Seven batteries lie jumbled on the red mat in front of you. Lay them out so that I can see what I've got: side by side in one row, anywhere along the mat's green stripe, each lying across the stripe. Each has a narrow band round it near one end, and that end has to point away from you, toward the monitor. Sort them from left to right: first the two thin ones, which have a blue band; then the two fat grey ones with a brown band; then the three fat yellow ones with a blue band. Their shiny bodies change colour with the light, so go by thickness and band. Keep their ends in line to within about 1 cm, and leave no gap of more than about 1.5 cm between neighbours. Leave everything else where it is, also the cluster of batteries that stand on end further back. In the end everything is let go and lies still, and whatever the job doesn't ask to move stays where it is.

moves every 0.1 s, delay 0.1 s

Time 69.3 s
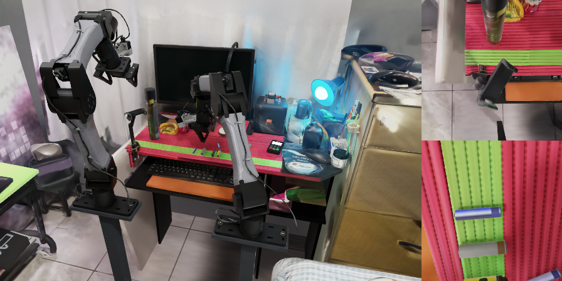C530 R496656515498600508530493595007 L426589500511587549597501476091

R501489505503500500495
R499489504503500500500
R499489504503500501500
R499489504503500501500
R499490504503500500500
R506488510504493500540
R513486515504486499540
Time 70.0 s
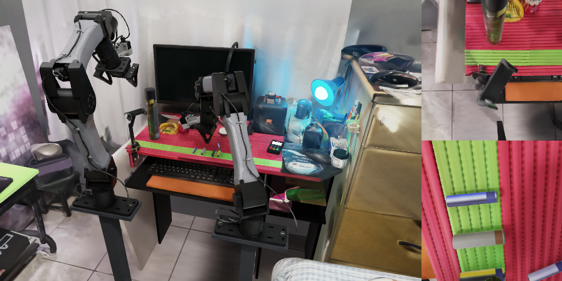C530 R498656516498600508532493594000 L426589500511587549597501476091

R525485524504475498540
R535488528503467496520
R539497524500467495511
R535504515497470495500
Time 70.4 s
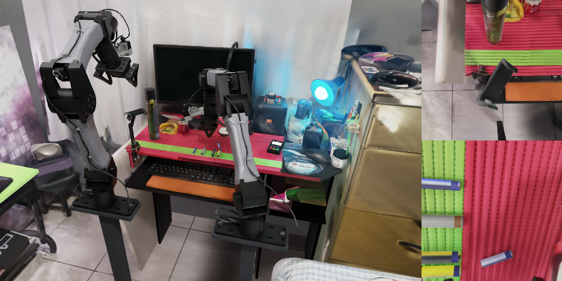C530 R503648526497598517510483598057 L426589500511587549597501476091

R520507502495478496500
R508507495495485498500
R503507491495492499500
R503507493496496500500
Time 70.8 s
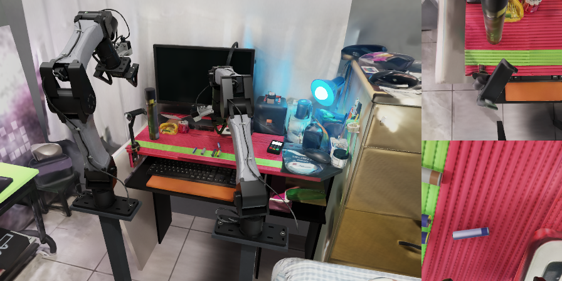C530 R510648530498599517491483598057 L426589500511587549597501476091

R502506494496498501500
R502506494496499501500
R501506495496499501500
R501506497
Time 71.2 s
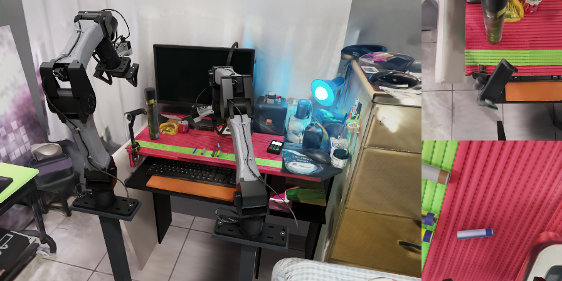C530 R510649529497599515487484598057 L426589500511587549597501476091

R501504498
hold
R502498501
R502498501
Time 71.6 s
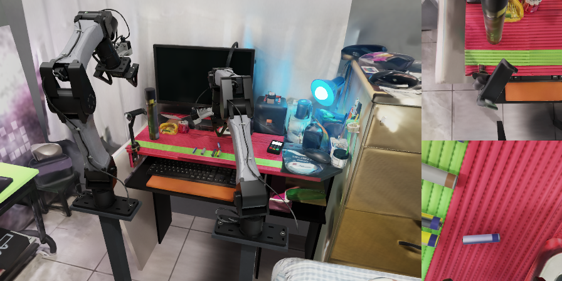C530 R510650528497599512486487598057 L426589500511587549597501476091

R502498501
R501498501
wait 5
R502510500499501499500
R503520499497501498500
R504531498494501497500
R505541498492501496500
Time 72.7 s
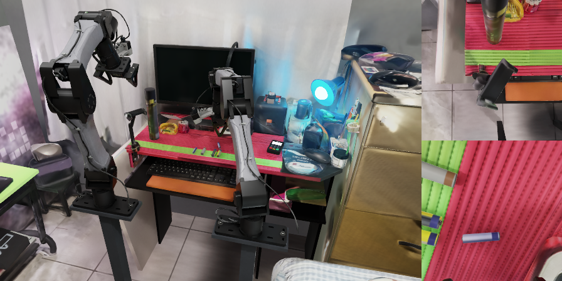C530 R510651528497599512487488598057 L426589500511587549597501476091

R504541499493501497500
R504533500495501497500
R504520502498501497500
R504514504499501498500
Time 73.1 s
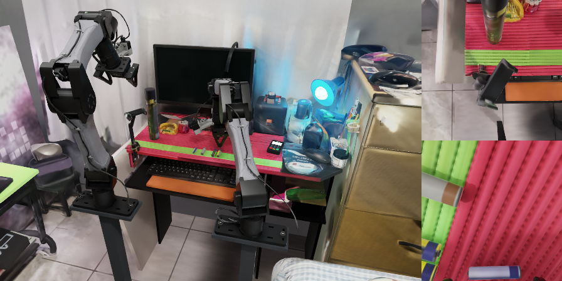C530 R510663526498600502486497599057 L426589500511587549597501476091

R504511504
R504509503
R504508501
R503507501
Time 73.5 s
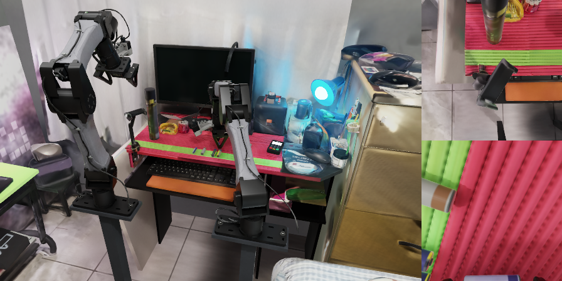C530 R510665527499600502487498599057 L426589500511587549597501476091

R503507501
R503507501
R503507501
R503507501
R503507501
R502505501
R502504500
R501502499
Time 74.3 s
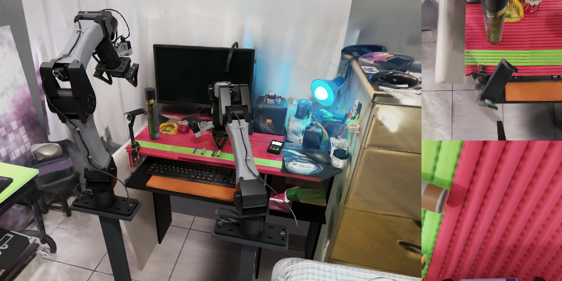C530 R511666528500600502487498599057 L426589500511587549597501476091

R501501498
R500501498
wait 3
R500502498
R500502498
R500502498
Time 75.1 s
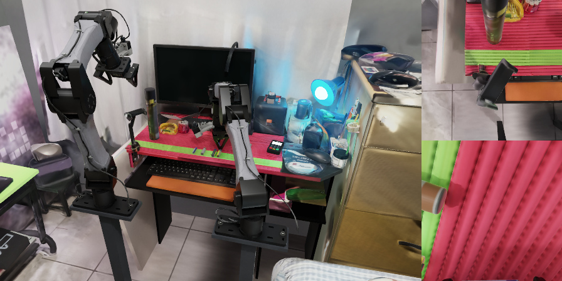C530 R511667528500600502487498599057 L426589500511587549597501476091

R500502498
R500502498
R500502498
R500502498
R500502498
R500502498
R500502498
R500502498
R500502498
R500502498
R500502498
R500500498
R500499499
R500499499499499499493
R500499499499499499493
R500499499499499500486
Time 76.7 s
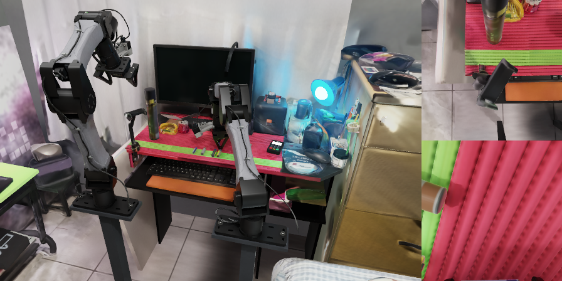C530 R511667527500600503487498599053 L426589500511587549597501476091

R500499500499499500486
R499499500499499500486
R499499500499499500486
R499499500499499500493
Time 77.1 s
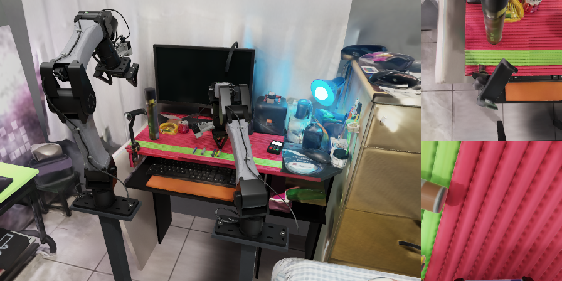C530 R511667528500600502487498599041 L426589500511587549597501476091

R499499499499499500493
R500483499502500500493
R500468499506500501490
R499459499507500501490
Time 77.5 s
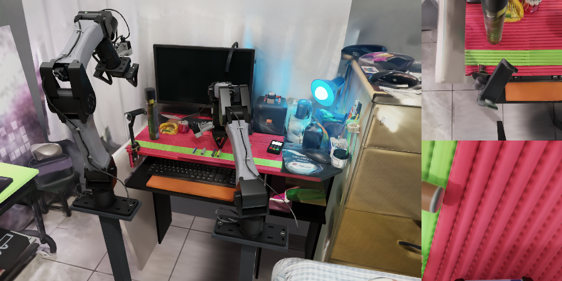C530 R511667528501600502487498599041 L426589500511587549597501476091

R499451500509500501490
R491449499510504502490
R483453494509507502490
R462467481505518503490
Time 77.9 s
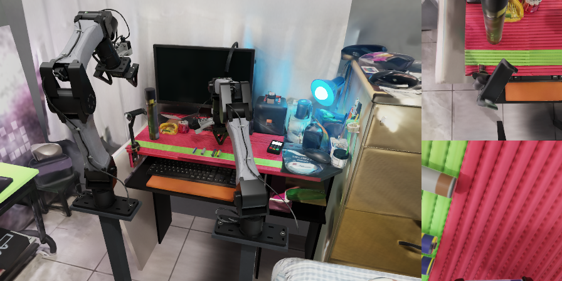C530 R511662527500600504488496599041 L426589500511587549597501476091

R443478473504527504490
R436489473502529504490
R441494480503529503490
R466493495505523503490
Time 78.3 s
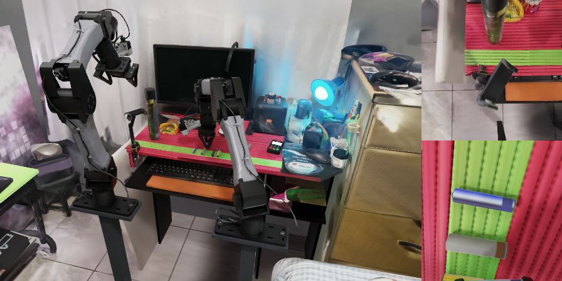C530 R496661516502600499508500600041 L426589500511587549597501476091

R485496502505516502490
R497495506505510502490
R498493506505506502490
R499493506504504502490
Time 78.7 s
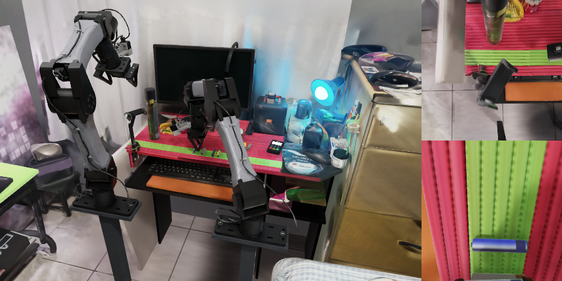C530 R490662514501600500521500598041 L426589500511587549597501476091

R499493505504503502490
R499492505504503502490
R499492505504502502490
R499492505504502502490
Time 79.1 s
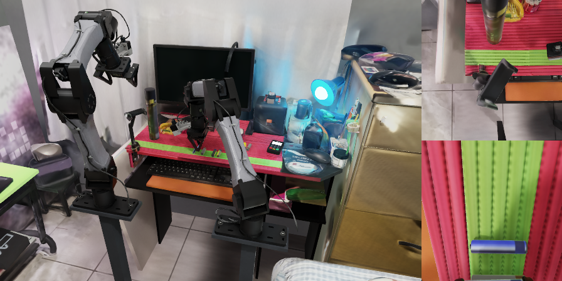C530 R490662514501600500523500597041 L426589500511587549597501476091

R498491505504501502490
R498490504503501501490
R498489503503500501490
R498489502
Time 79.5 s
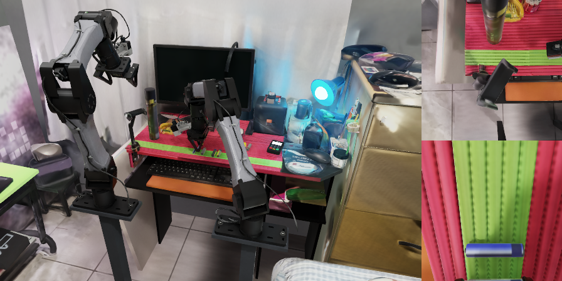C530 R490663515501600501524499597041 L426589500511587549597501476091

R498491502
R499495501
hold
hold
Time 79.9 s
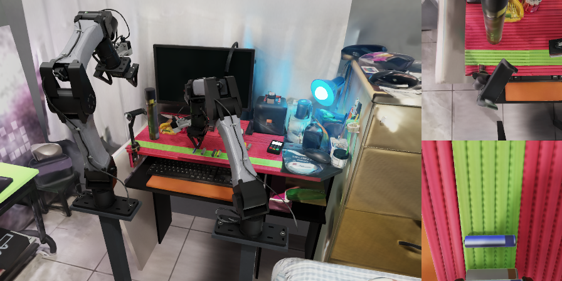C530 R490660515500600504524497597041 L426589500511587549597501476091

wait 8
R500505500
R501509500498500500490
R501514500497500499490
R500519499497500499490
R500522499496500499490
R501526497495500498490
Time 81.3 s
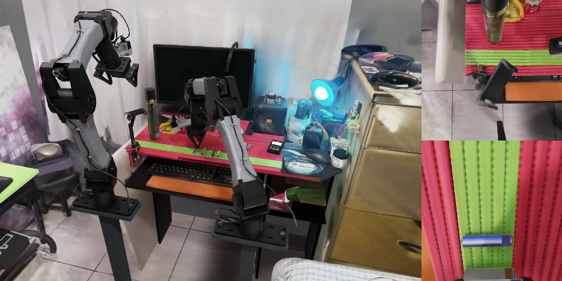C530 R490659516500600504524496597041 L426589500511587549597501476091

R501526497495500498490
R501522498496500499490
R501517499497500499490
R500515500
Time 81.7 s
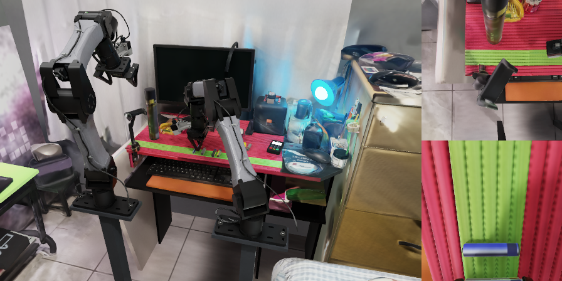C530 R490662515501600502524498597041 L426589500511587549597501476091

R500515500
R500516499497500499490
R501516498497500499490
R501515498497500499490
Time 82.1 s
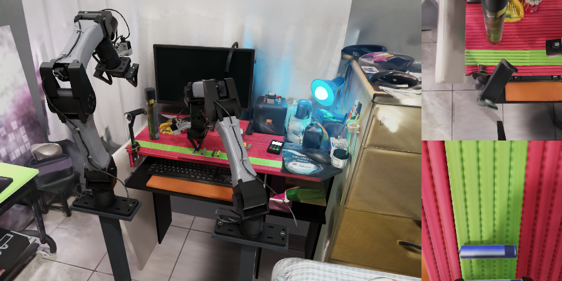C530 R490663516501600502524498597041 L426589500511587549597501476091

R500508499
R500503500
hold
hold
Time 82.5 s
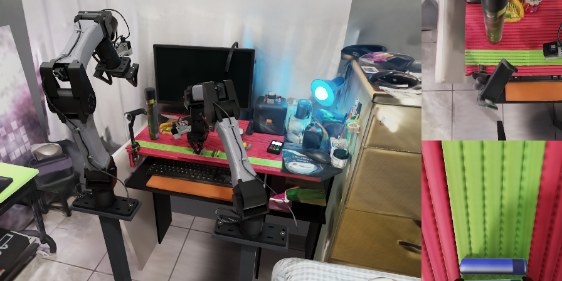C530 R490666515502600499524500597041 L426589500511587549597501476091

hold
R500499500500500500514
R500499500500500500514
R500499500500500500510
hold
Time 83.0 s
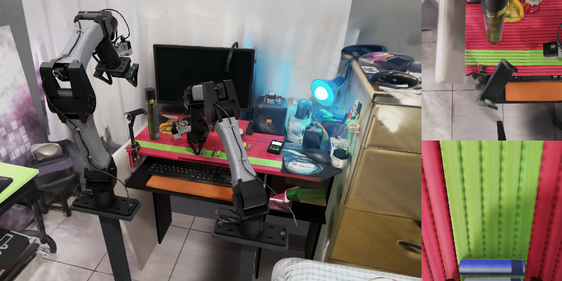C530 R490666515502600499524500597053 L426589500511587549597501476091

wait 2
R500484500503500501500
R500469501506500502500
R500461501508500503500
R500453501509500503500
R505456501508500503500
R510465501506501502500
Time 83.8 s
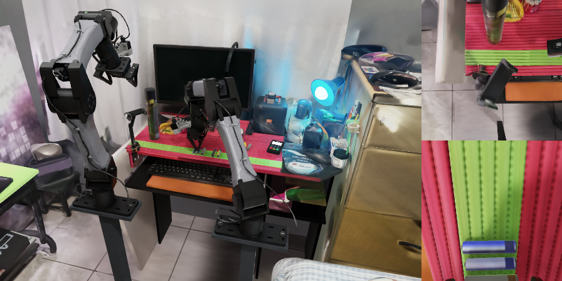C530 R490660516500600504524496597054 L426589500511587549597501476091

R529478501504502501517
R546485502502503500517
R565487505502504500508
R574485511504504500500
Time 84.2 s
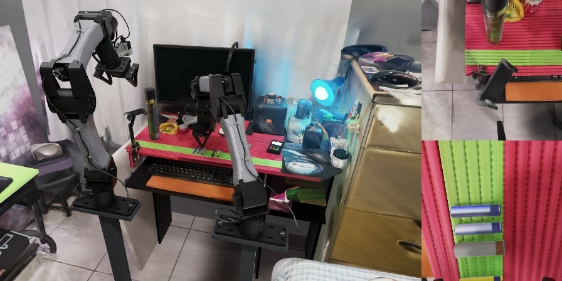C530 R499656517500600505528495596070 L426589500511587549597501476091

R577484511504503500500
R576483511505502499500
R569484510504501499500
R563484510505500499500
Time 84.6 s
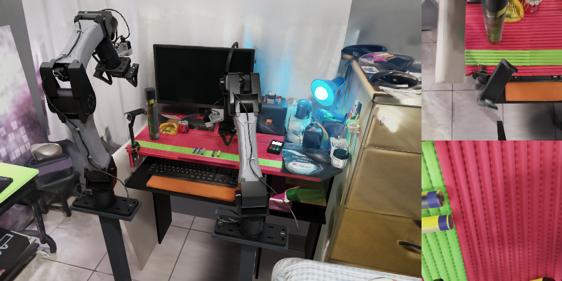C530 R525657521501600505536495593070 L426589500511587549597501476091

R547484509504499499500
R533489505
R516494501
R505501496498497500500
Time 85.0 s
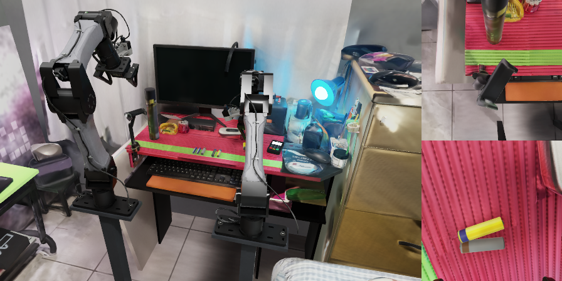C530 R542651525502599512539488591070 L426589500511587549597501476091

R499505492496498500500
R498506492496498501500
R498506492496499501500
R498506492496499501500
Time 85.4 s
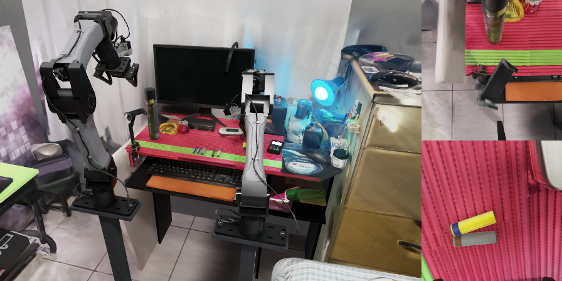C530 R543651526503599513538487592070 L426589500511587549597501476091

R498506492496499501500
R498506493496499501500
R498505494497500501500
R498505496
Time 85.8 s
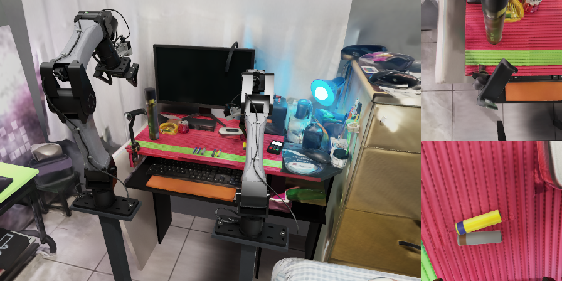C530 R543651525502599511537489592070 L426589500511587549597501476091

R499502498
hold
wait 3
R500509500498500500493
R500518499496500500493
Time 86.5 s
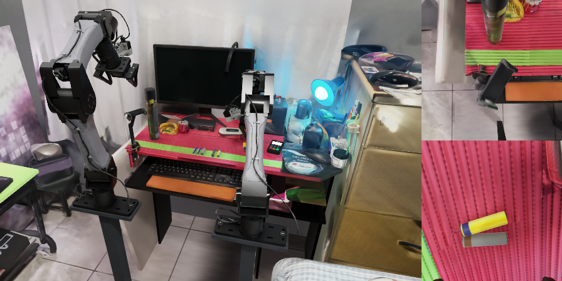C530 R543652524502600509537491592068 L426589500511587549597501476091

R500526499495500500495
R500528500495500500500
R500522502496500500500
R501518504
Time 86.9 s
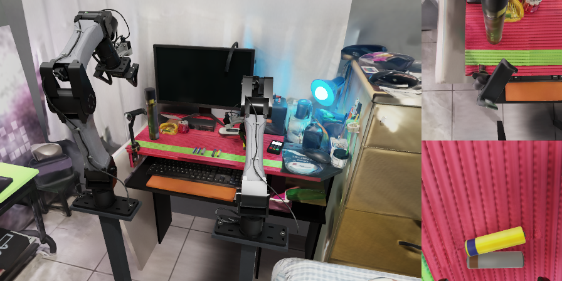C530 R543661522501600502537498593063 L426589500511587549597501476091

R501511506500500500500
R501504508
R501501509502500499500
R501500510
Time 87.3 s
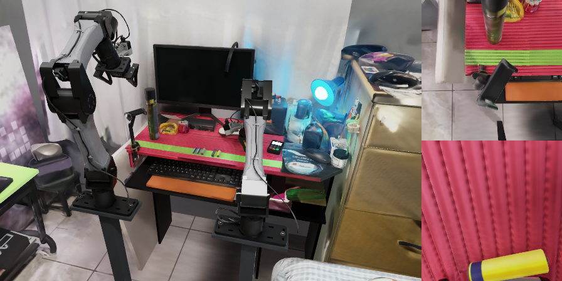C530 R542667521500600497537503593063 L426589500511587549597501476091

R501500509
R501499507
R501499507
R501500507
R501499507
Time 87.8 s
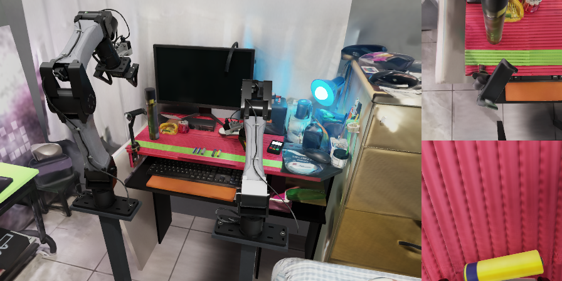C530 R543667521500600497537502593063 L426589500511587549597501476091

R501499506
R501499505
R501499504
R500499504
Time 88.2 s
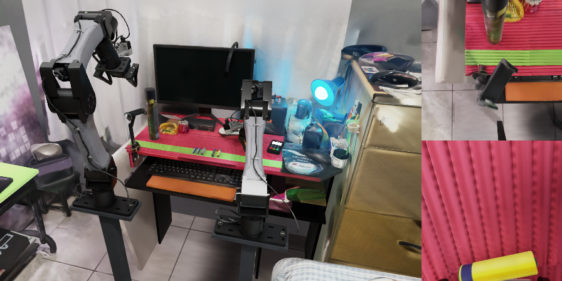C530 R543667522501600498537502593063 L426589500511587549597501476091

R500499503
R500499502
R500499502
R500499502
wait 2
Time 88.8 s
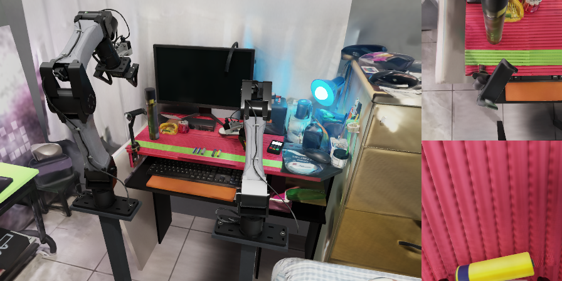C530 R543667523501600499537501593063 L426589500511587549597501476091

hold
hold
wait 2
R501499499500501500493
R501499499500501500493
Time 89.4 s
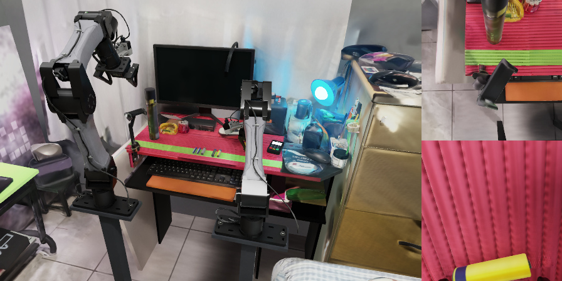C530 R543667523501600499537500593061 L426589500511587549597501476091

R501499500500500501486
R501499499500500501486
R501499500500500500486
R500499500500500500486
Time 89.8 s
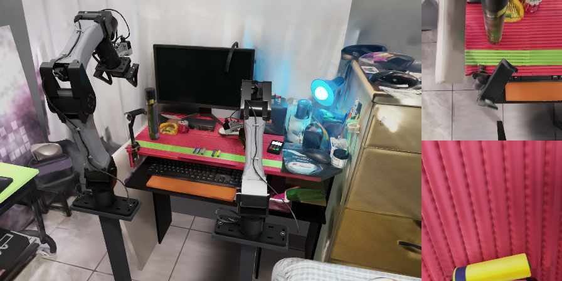C530 R543667523501600499537500593047 L426589500511587549597501476091

R500499500500500500493
R500499499500500501493
R500484500503500500493
R500468500506500500490
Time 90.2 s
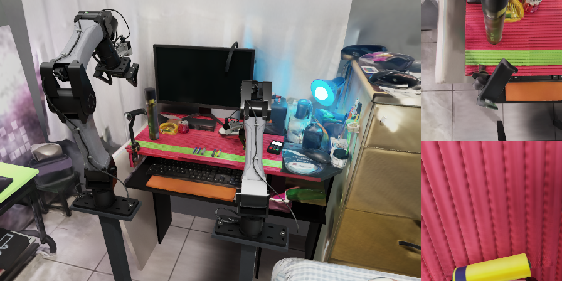C530 R543667523501600499537500593046 L426589500511587549597501476091

R500459500508500500490
R500451500510500500490
R498453501510502500490
R497462500508505500490
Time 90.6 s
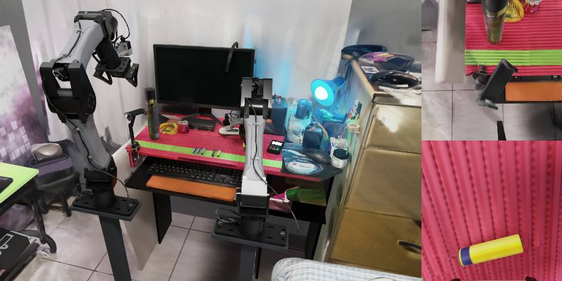C530 R543660523502600504537496593046 L426589500511587549597501476091

R492476497505514502490
R488485494503523504490
R481486493503535505490
R475483495504544507490
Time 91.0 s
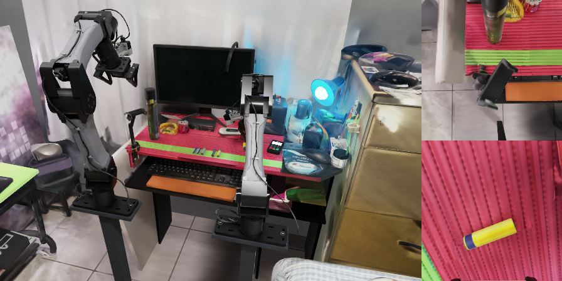C530 R542657523502600506546494588046 L426589500511587549597501476091

R470480497506555508490
R467479497506563509490
R464480496505572511490
R462481496504577512490
